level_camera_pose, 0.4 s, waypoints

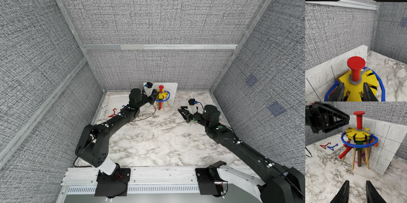R 184 545 389, -66 27 70, 73 1 68, 27. L 27 501 504, 71 8 70, 70 0 -71, 31. Camera 796, 0 77 64, 100 0 0
R546636347434527570573501568027 L507625376571508570570500429031

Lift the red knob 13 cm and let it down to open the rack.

R546636347435526571574500568026 L511626381571509570570500429032
